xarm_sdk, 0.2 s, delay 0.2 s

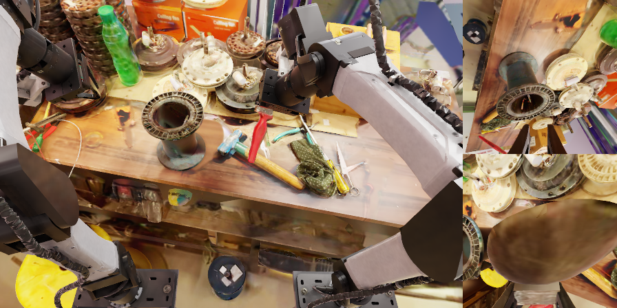R 337 -61 217, 42 33 -84, 0 -93 -37, 37. L 313 282 272, 35 -20 -91, 91 30 29, 18. Camera -102 11 686, 55 0 -84, 1 -100 1
right.set_servo_cartesian([337.2, -61.4, 216.6, -156.5, -23.1, -9.7])
right.set_gripper_position(336)
left.set_servo_cartesian([313.1, 282.2, 272.3, 162.6, 17.0, 102.9])
left.set_gripper_position(163)

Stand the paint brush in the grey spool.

right.set_servo_cartesian([356.2, -7.0, 276.1, -152.3, -37.7, -4.9])
right.set_gripper_position(0)
left.set_servo_cartesian([311.5, 282.7, 280.7, 160.9, 16.8, 102.4])
left.set_gripper_position(165)
